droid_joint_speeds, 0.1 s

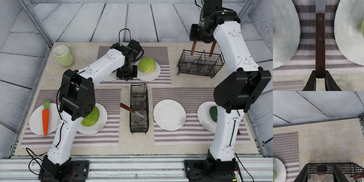R joints 3 133 137 -58 7 9, 581 -302 201, 59 -10 -80, -15 -99 1, 40. L joints -32 140 124 -65 -4 -30, 443 44 41, 17 -2 -99, -3 -100 2, 16. Camera 1 4 712, 47 -1 -88, -1 -100 0

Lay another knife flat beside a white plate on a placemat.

[0.00, 0.00, 0.00, 0.00, 0.00, 0.00, 0.57, 0.02, 0.20, 0.32, -0.23, 0.07, 0.02, 0.88]
